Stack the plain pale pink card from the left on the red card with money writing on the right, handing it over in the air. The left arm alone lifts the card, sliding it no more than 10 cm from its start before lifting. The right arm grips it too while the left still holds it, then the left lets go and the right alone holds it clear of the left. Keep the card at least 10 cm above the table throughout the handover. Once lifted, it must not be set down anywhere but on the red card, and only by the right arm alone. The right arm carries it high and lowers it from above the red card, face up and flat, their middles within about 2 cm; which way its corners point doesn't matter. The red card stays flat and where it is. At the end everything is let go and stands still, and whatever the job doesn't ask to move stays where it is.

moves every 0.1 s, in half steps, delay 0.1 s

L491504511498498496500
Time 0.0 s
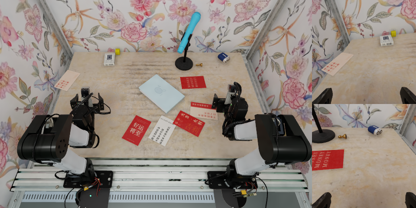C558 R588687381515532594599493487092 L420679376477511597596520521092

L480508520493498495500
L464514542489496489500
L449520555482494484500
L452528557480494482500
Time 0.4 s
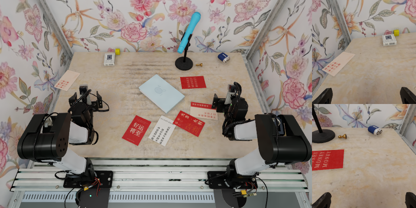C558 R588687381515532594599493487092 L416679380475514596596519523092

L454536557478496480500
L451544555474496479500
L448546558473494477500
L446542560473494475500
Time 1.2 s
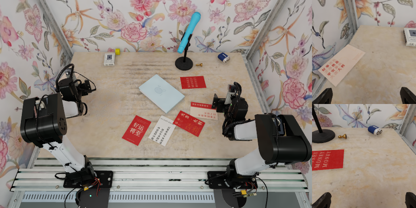C558 R588687381515532594599493487092 L398685401470537588595508529092

L445548552471492475500
L445550550471492475500
L445548550471492473500
L447550548473492473500
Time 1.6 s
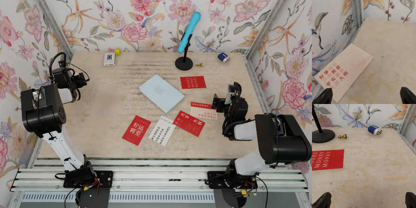C558 R588687381515532594599493487092 L388689412470549582594502533092

L467542528478494478500
L472542521480494480500
L476538519480496482500
L471532527482494484500
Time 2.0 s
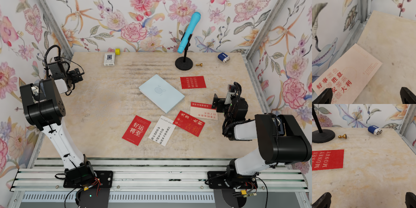C558 R588687381515532594599493487092 L382693418472559576593498536092

L470528521484494486500
L475528513486494485500
L481526508489496487500
L483524506489496489500
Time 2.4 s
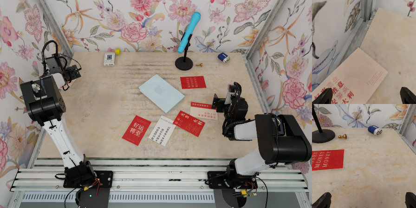C558 R588687381515532594599493487092 L378694423473564572592496539092

L485522508491496489500
L485518510493496491500
L483518510493496491500
L483518508493496491500
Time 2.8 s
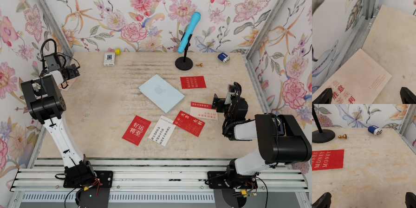C558 R588687381515532594599493487092 L376696425474568569592495540092

L486516503495498492500
L490514499495498492500
L494514497497498494500
L494512499
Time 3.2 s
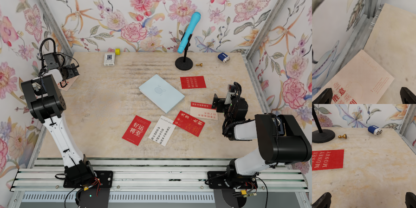C558 R588687381515532594599493487092 L375697426475569567591494541092

L494510501
L494510501
L494508501
L496504500
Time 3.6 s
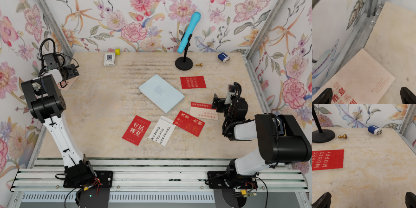C558 R588687381515532594599493487092 L375698426475570567591493541092

hold
hold
hold
hold
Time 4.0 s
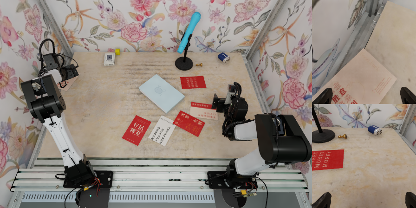C558 R588687381515532594599493487092 L374698426475570567591492542092

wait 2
L497504506
L493508511
L486518524
L481524528
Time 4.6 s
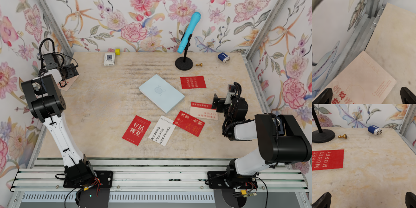C558 R588687381515532594599493487092 L374698427475570567591492542092

L482524524
L484522516
L487518511
L489514513
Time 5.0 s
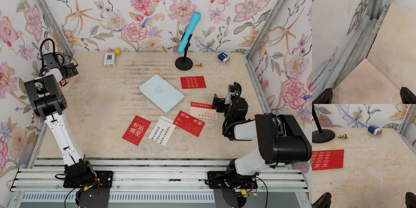C558 R588687381515532594599493487092 L371702432475570567590492542092

L491514511
L495518507
L494520503
L496520502
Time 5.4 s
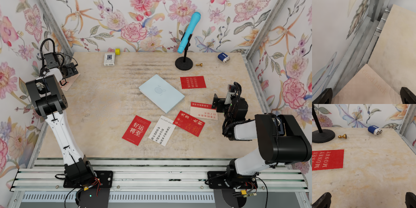C558 R588687381515532594599493487092 L370704434475570567590492542092

L496516502
L494510503
L494504503
L496502502
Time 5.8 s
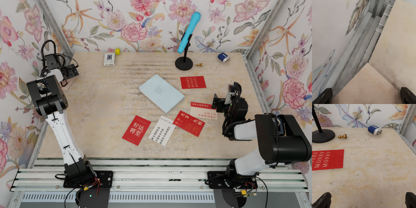C558 R588687381515532594599493487092 L370706434476571566590492542092

L496502502
L496502502
L496502502
hold
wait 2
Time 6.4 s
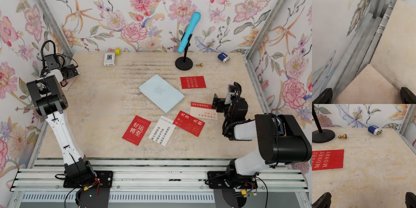C558 R588687381515532594599493487092 L369706434475570567590492542092

hold
L502500498496504500500
L503500494494506499500
L507502487489510495500
L510504479485514493500
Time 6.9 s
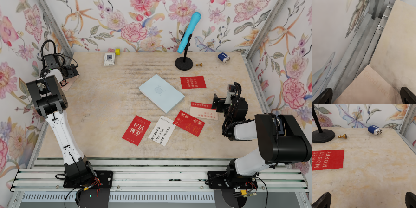C558 R588687381515532594599493487092 L369706434476571567591492540092

L511506475483516494500
L515508470481518494500
L517508470481518494500
L519506470483520494500
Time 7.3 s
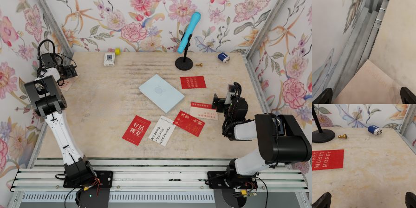C558 R588687381515532594599493487092 L370706432483575564594492534092

L519504470483520494500
L519504468483520494500
L517502468485522493500
L519502466485522495500
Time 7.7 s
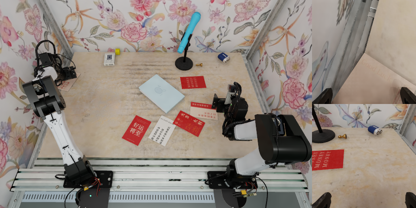C558 R588687381515532594599493487092 L371706428490579561596493526092

L519502466485524495500
L521500466485524495500
L521498466487524495500
L521498466487524495500
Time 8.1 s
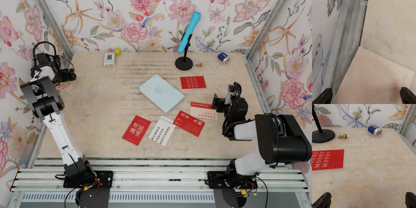C558 R588687381515532594599493487092 L372707424496582557598493516092

L521498466489526495500
L519494468490524497500
L517494474492520497500
L517492474494518497500
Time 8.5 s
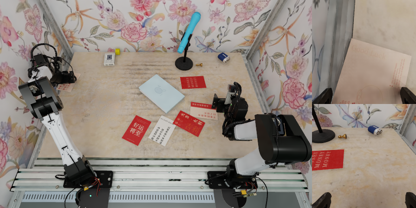C558 R588687381515532594599493487092 L373707420503584554600493506092

L519492474494520497500
L517492474494518497500
L517492472492518497500
L515494468491516495500
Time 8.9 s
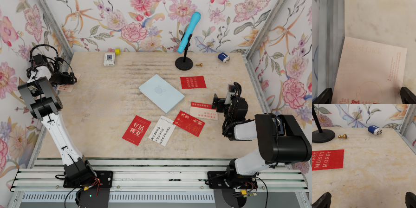C558 R588687381515532594599493487092 L374707419507584553600493497092

L511494473493512495500
L507494475495508494500
L504492478495502494500
L502492478493500495500
